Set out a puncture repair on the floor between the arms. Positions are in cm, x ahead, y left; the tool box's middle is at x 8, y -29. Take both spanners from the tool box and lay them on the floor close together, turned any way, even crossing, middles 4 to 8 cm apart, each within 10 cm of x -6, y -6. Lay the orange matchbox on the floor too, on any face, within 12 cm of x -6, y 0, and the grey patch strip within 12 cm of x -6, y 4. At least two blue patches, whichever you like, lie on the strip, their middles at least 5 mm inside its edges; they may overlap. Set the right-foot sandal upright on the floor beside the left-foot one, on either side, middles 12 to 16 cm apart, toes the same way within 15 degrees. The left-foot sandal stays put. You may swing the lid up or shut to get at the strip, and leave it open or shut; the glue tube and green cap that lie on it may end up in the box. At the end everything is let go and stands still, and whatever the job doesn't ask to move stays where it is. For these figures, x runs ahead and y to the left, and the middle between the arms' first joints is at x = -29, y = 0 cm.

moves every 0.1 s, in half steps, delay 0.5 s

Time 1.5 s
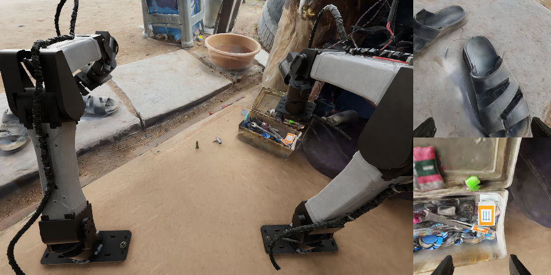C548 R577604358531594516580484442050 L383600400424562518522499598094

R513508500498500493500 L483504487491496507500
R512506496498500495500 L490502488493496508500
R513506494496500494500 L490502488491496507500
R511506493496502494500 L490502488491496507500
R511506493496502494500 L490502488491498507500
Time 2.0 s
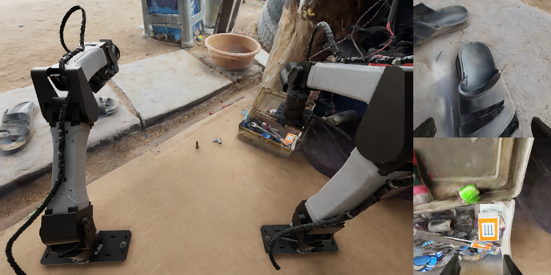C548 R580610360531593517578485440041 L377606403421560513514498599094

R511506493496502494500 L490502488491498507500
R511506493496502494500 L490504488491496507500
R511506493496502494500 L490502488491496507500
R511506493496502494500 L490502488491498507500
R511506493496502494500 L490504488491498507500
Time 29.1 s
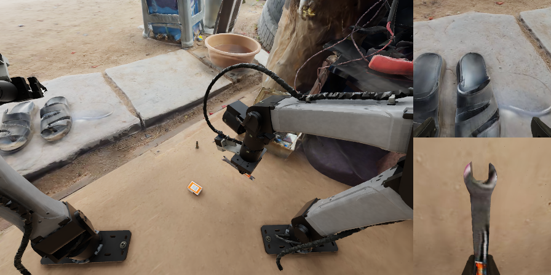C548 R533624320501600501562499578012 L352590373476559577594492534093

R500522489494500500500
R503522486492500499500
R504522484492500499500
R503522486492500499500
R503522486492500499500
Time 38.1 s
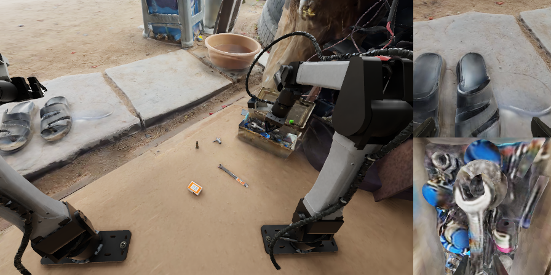C548 R565620368495600507552497586018 L352590373476559577594492534093

R501516492494500498495
R502516494
R502516494
R502516494
R502516494496500499506
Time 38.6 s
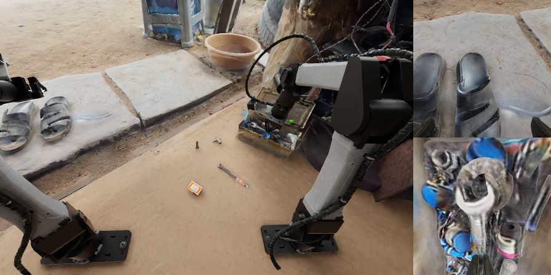C548 R565621367494600505552499586001 L352590373476559577594492534093

R504498495
R502482494
R499464491
R493446489
R484420479
R477400466
R474398462
R477404466
R488436474
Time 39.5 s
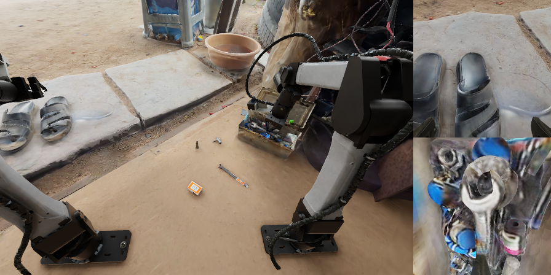C548 R565620366494600503552500586000 L352590373476559577594492534093

R496462482
R498474489
R498476493
R499476497
R498476499
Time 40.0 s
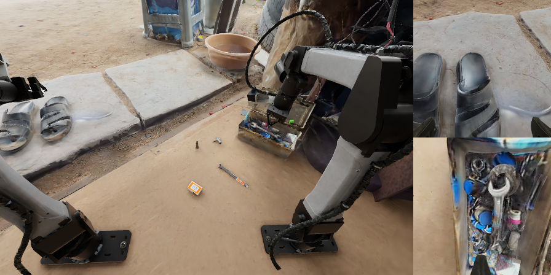C548 R561607362493600504551500586000 L352590373476559577594492534093

R498476499
R498476499
R498476499
R498476499
R498476499
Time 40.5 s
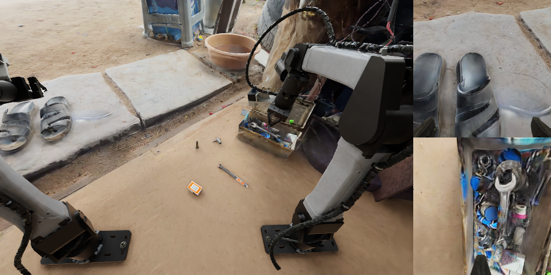C548 R561607360494600502552502586000 L352590373476559577594492534093

R500476500505500498500
R499478502
R502488501
R503496499
hold
R504498500
R504498500
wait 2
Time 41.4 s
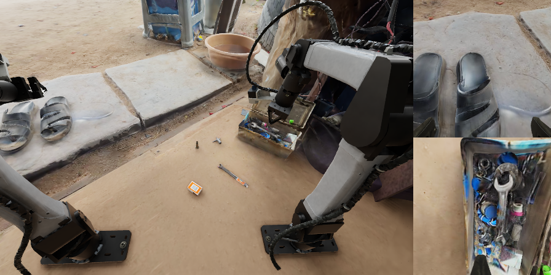C548 R560604360493600504552500586000 L352590373476559577594492534093

hold
hold
hold
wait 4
R508524512500500500514
R516546525500498500513
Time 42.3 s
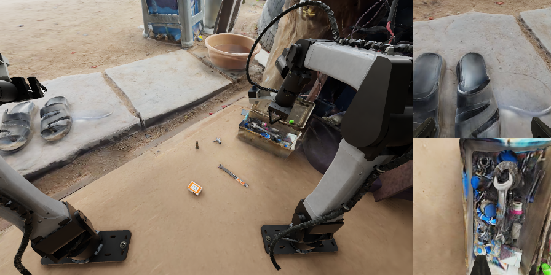C548 R561603360495600504552499586000 L352590373476559577594492534093

R525570535500498500522
R530594539496496499514
R525600531496498500508
R515592523
R508572514
R505562510
R505558508
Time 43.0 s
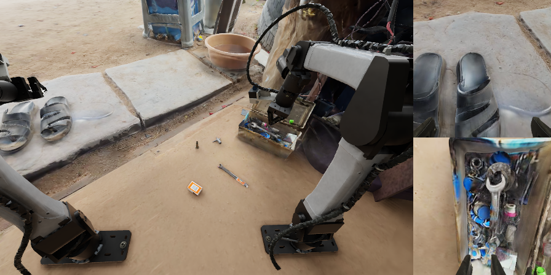C548 R563608364495600506552498586027 L352590373476559577594492534093

R505558504
R506550502
R504542500
R505534498
R506532496494498500500
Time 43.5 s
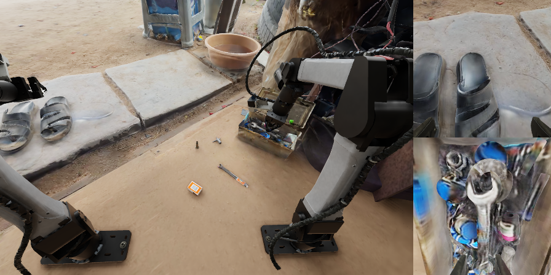C548 R564618367495600506551497586027 L352590373476559577594492534093

R505532493493498502500
R505532493491498501500
R505532493491500501500
R505532493493500502500
R504530495494500500500
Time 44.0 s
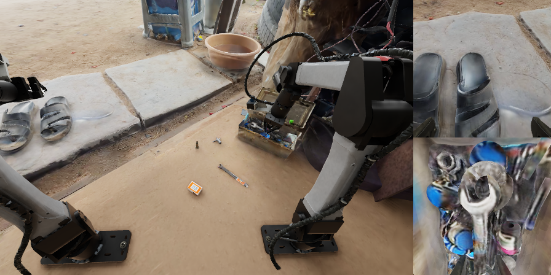C548 R564620367495600507551496586027 L352590373476559577594492534093

R504530495494500500500
R505530493494500500500
R505530493494500500500
R505530493493500502500
R505530493493500502500
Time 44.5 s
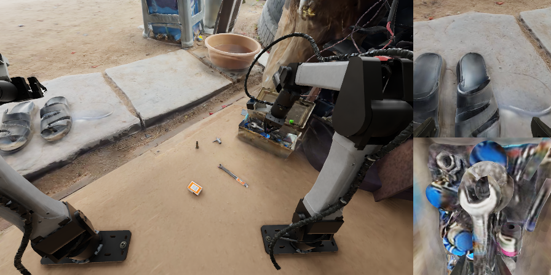C548 R564620367495600507550497586027 L352590373476559577594492534093

R505530493493500502500
R505530493494500500500
R504530495494500500500
R504526495494500500500
R504522495
R504520495
R504520495
R504520495
R504520495
R504518495
R503512497
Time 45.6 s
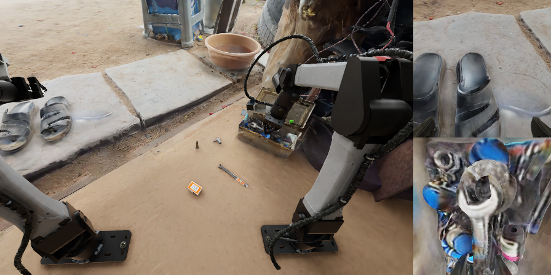C548 R565622367495600506551497586027 L352590373476559577594492534093

R500506500
R500504500
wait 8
R501502498499500502495
R501502498499500502495
R501502498500500500491
R502502501500500500491
R504502501500500500491
R504502506503500499493
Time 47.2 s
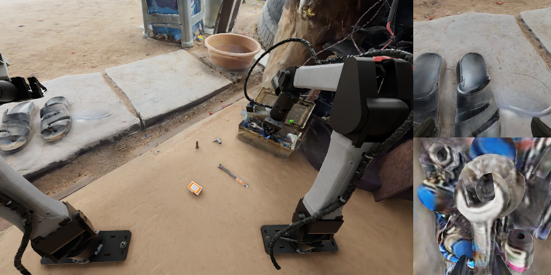C548 R565624366495600504550499586026 L352590373476559577594492535093

R505502508503500497494
R505502508503502497494
R505502508503502497495
R505502508503502497506
R505502508
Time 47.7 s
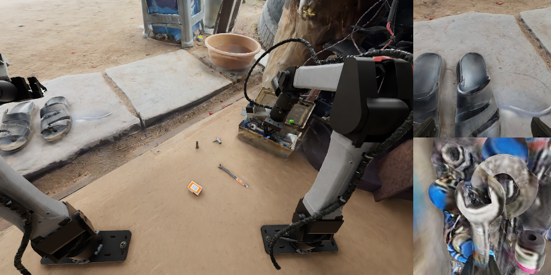C548 R564624365493600502550502587013 L352590373476559577594492535093

R505502508
R505502508
R505502508
R505502508
R505502508
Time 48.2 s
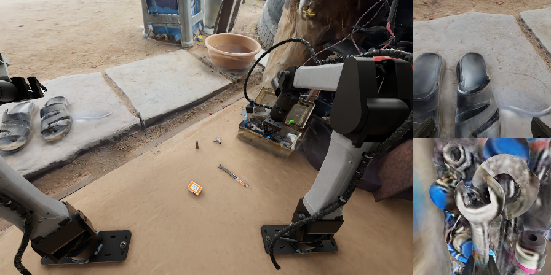C548 R564624365493600502550502587012 L352590373476559577594492535093

R505502508
R505502508
R505500508
R505502508
R505502508
R505500508
R505502508
R504484508
R504466506
R501448503
R497430497
R479406481
R466384466502500505500
R462380454502500507500
R460384453501498509500
R468410460501498509500
R477436466497500507500
R479452471497498507500
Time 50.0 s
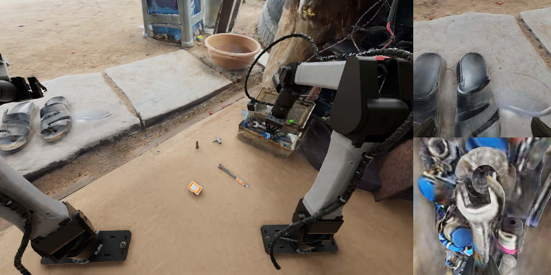C548 R566619366498600503551498586013 L352590373476559577594492535093

R479452475499498508500
R480452480501498509500
R479452481501498509500
R479452481503498510500
R479452481503498510500
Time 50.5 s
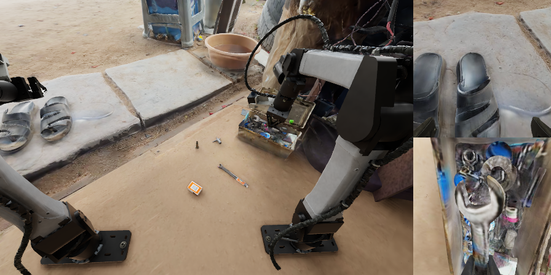C548 R563610363499600503551498586013 L352590373476559577594492535093

R478452483503498510500
R478452483503498510500
R478452483503498510500
R478452483503496510500
R478452483503496510500
R480456484503496510500
R480462484501498509500
R480466484501498509500
R480466484501498509500
R480466484501498509500
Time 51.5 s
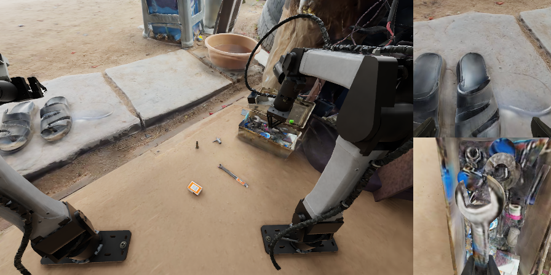C548 R563609362499600503552498586013 L352590373476559577594492535093

R480466484501498509500
R482466485501498509500
R482466487501498509500
R483470489502498507500
R485476490502498507500
R485480488502498507500
R487480489502498507500
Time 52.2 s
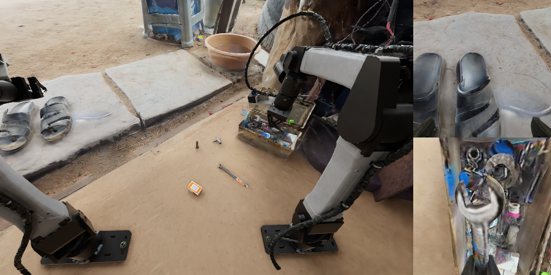C548 R563608362498600503551498586013 L352590373476559577594492535093

R487480489500498506500
R487482489500498506500
R487484489499498508500
R486484491500498506500
R487484489500498506500
